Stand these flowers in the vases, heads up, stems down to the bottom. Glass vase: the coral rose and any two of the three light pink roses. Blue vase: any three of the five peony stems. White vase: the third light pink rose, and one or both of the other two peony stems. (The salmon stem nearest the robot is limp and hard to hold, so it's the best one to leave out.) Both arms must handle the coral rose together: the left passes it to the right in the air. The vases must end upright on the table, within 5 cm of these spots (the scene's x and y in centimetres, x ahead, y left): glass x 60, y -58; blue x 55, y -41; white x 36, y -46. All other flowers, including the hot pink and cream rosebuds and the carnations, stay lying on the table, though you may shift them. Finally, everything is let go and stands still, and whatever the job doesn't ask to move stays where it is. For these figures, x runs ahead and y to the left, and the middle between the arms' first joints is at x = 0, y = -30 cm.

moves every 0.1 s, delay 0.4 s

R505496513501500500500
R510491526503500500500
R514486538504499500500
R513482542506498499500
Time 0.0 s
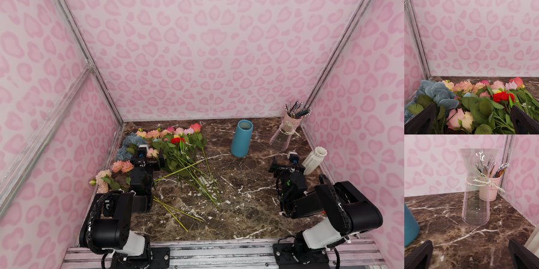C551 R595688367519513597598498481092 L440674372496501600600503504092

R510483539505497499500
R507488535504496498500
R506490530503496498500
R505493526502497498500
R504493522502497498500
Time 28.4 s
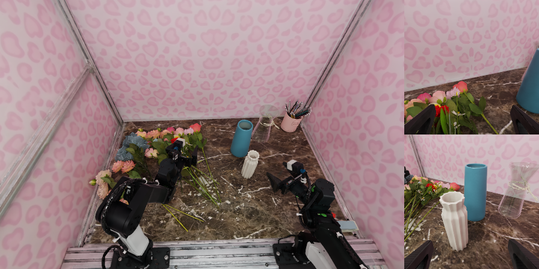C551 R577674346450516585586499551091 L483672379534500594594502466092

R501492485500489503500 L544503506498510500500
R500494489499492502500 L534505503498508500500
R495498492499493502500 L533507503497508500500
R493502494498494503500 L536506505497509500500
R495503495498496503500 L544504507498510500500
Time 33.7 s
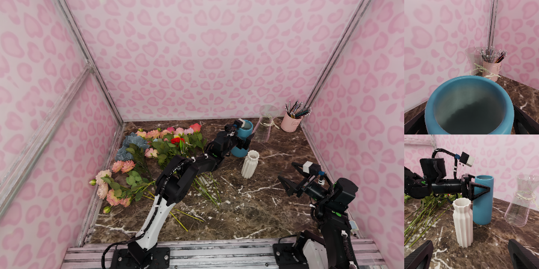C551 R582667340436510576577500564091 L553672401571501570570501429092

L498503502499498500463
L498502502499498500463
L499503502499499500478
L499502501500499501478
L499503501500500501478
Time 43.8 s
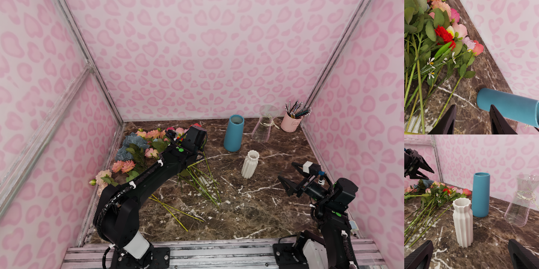C551 R582667340436510576577500564091 L486669376499565576552436556041

L466530455474486490500
L467529454474486490500
L468529453474486489500
L470528453474487489495
L472528453474487489495
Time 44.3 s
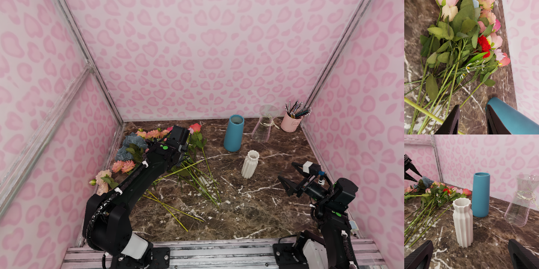C551 R582667340436510576577500564091 L470674367495580560528444578033

L474527453474487488500
L478525455475488489500
L488521461478492491500
L493519463480494491500
L496519466480494491500
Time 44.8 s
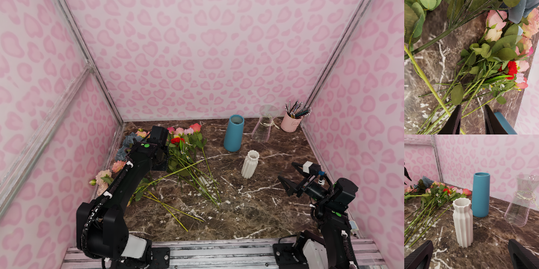C551 R582667340436510576577500564091 L454680357495591541500459591028

L495519468481494491500
L498518470481495493500
L501518472481496493500
L503517473481496492500
L503515475482495492500
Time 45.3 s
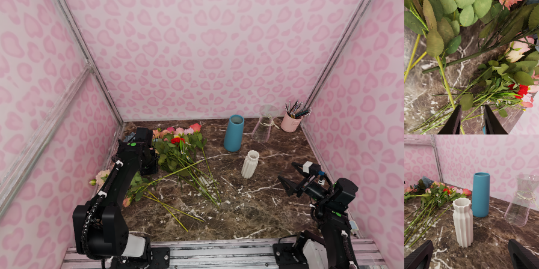C551 R582667340436510576577500564091 L445683351500596529482472594028

L503513477483495492500
L504511478484495492500
L504511478483495492500
L507509479485497494500
L509508480487499495500
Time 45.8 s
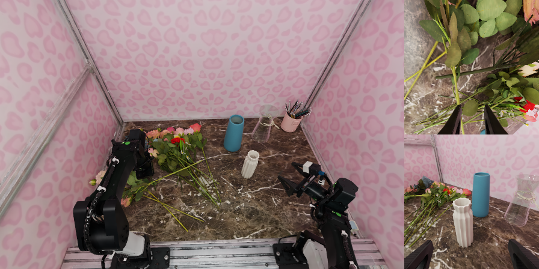C551 R582667340436510576577500564091 L441687347504598519472483595028

L511507480488500496500
L510506481489501496500
L510506481489501496500
L510506481489502496500
L509506483490502497500
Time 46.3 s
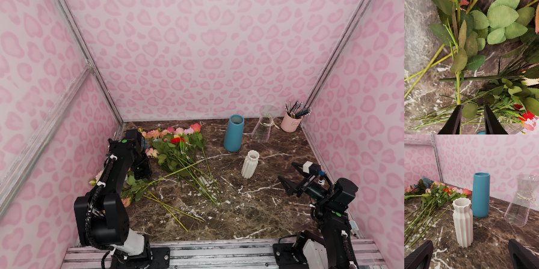C551 R582667340436510576577500564091 L439688346507599514465490593028

L506504487492501498500
L504502491495501499500
L502500495
L501500497
L500500499
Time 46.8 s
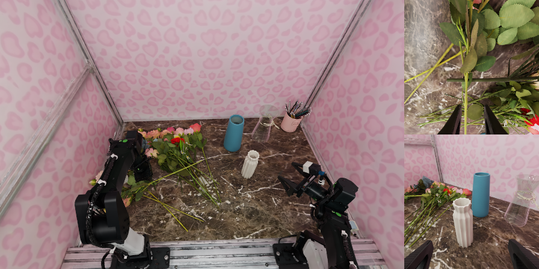C551 R582667340436510576577500564091 L441689343510599507465497594028

hold
hold
L503506502
L506513503501501500500
L506520504
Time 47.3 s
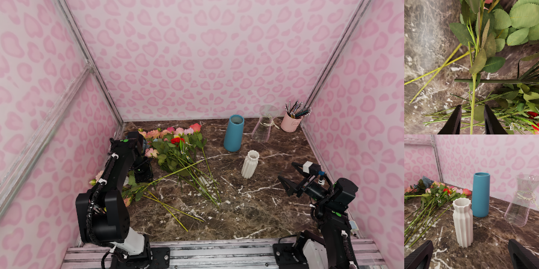C551 R582667340436510576577500564091 L442690341511599504465500594028

L504524503
L502521503
L502518504
L501515504
L501515503
L501515502
L501512501
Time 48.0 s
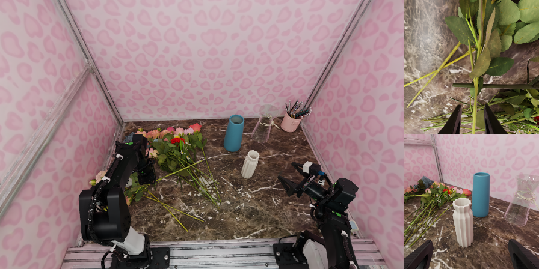C551 R582667340436510576577500564091 L444695341511599503467501594028

L500512501
L500513501
L500512500
L500509500
L500507500
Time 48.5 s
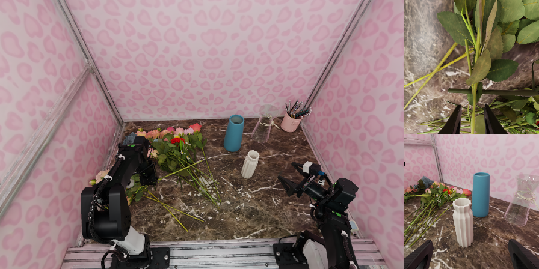C551 R582667340436510576577500564091 L444698342511599504467500594028

L500506500
L500506499
L500506499
L500505499
L500503500
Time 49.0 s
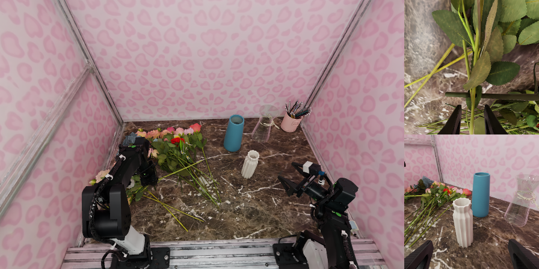C551 R582667340436510576577500564091 L444700342511599505467499594028

hold
hold
hold
hold
L500500499500501500472
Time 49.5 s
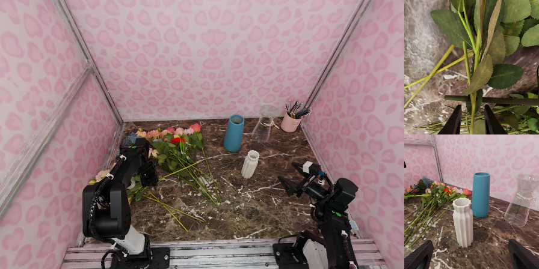C551 R582667340436510576577500564091 L444701342511599504466500594028

L500500499500501500472
L500500499500501500489
hold
hold
hold
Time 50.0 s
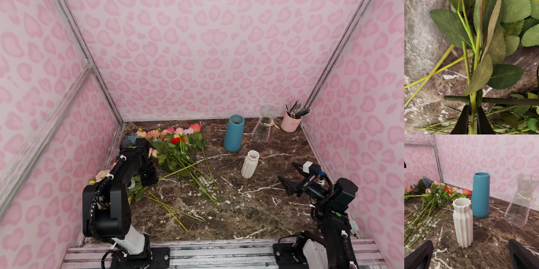C551 R582667340436510576577500564091 L444701342511599504466499594006

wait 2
L501493501498502505500
L503486503497504510500
L505476507495507516500
L501470510495508521500
L498468509495510523500
L495468506494511523500
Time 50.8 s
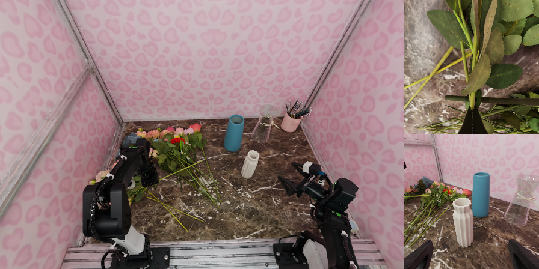C551 R582667340436510576577500564091 L445701342510599503468500595000

L493468506495513522500
L493468507495515521500
L492474504496514518500
L491479502496512515500
L489487499496507511500
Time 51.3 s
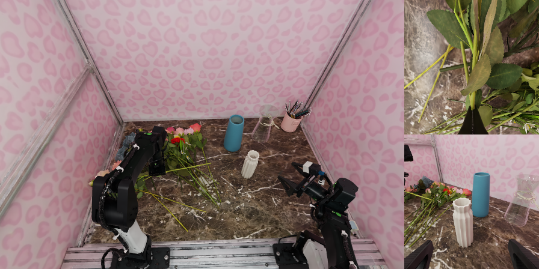C551 R582667340436510576577500564091 L451690348491600501484498599000

L489492499497504508500
L491495499498502506500
L492495500499502505500
L493495501500501505500
L493496501500501504500
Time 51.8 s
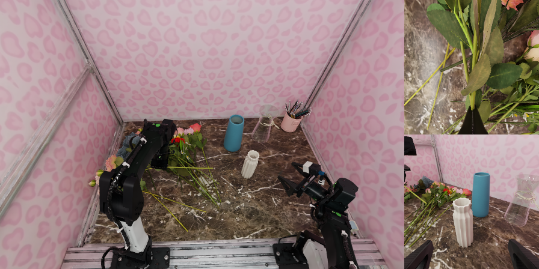C551 R582667340436510576577500564091 L451683351477597500499499600000

L494496501500500504500
L496498501
L498499501
hold
hold
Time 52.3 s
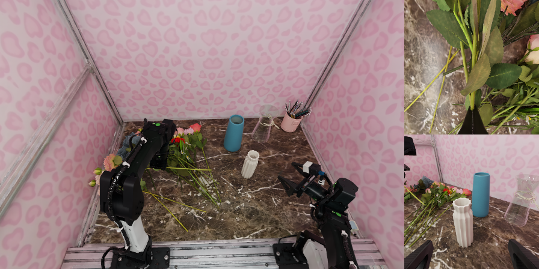C551 R582667340436510576577500564091 L450682350474597499501501600000

hold
hold
L507493506504504501500
L514486511507508502500
L522478518512513504500
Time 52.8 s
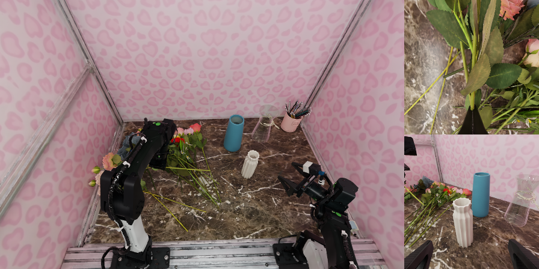C551 R582667340436510576577500564091 L449682351472596499501501600000

L526473523515516506500
L527470526516517507500
L527467529518518507500
L527466530518518507500
L528467530518518508500
L530465531519518508500
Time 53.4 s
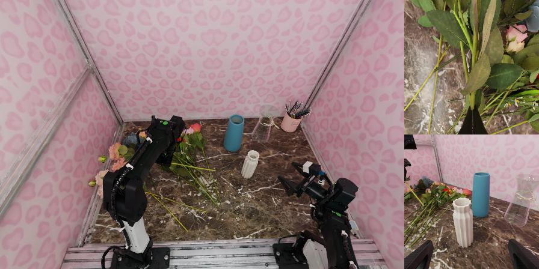C551 R582667340436510576577500564091 L455677354469595510512493599000

L531464531519518509500
L532462532520518509500
L533460532520518508500
L534459532520518508500
L535457532520518508500
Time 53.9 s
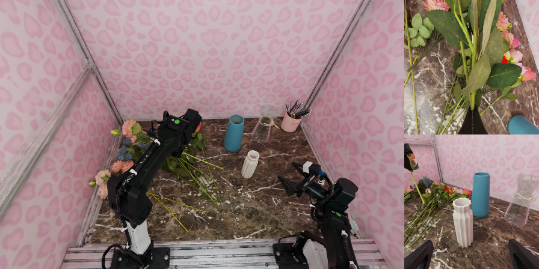C551 R582667340436510576577500564091 L468662365467586540538474589000

L537456532521519508500
L538455532521519508500
L538454531522519508500
L539452531523518507500
L540451530523518507500
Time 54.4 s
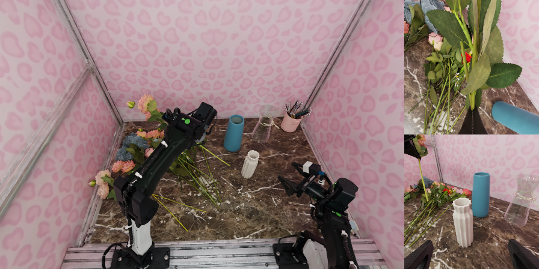C551 R582667340436510576577500564091 L482648374472572563561462570000

L542449530523519506500
L542449529524519506500
L542449528524519506500
L542448526525519505500
L543448525525520505500
